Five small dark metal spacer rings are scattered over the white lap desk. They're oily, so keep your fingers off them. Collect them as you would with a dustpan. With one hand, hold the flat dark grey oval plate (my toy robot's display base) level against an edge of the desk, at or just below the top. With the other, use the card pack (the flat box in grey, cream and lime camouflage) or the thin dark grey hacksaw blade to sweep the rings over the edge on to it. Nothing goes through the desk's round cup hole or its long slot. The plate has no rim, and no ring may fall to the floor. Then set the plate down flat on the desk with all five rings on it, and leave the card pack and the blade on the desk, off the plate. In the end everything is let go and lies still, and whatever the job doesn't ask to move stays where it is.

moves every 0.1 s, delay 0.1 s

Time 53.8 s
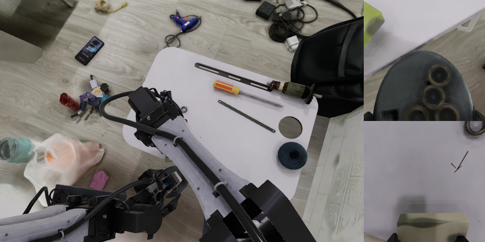C575 R480657280497599510600502509046 L478668245553576538558500419085

R508499541504500498490
R508498543505500498490
R509497545506500498490
R509497544506500497490
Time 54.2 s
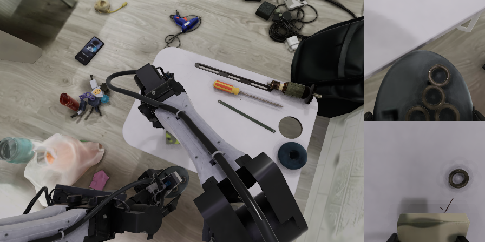C575 R481656294497599513600503506046 L478668245553576538558500419085

R510497544506500497490
R510498544506500497490
R510498544505500497490
R510498544505500497490
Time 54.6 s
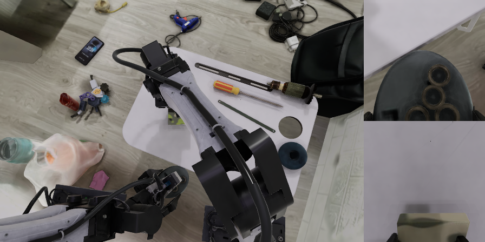C575 R482656307496598518600503504046 L478668245553576538558500419085

R509498544506500497490
R509498543506500497490
R510499543505501497490
R510499542505501497490
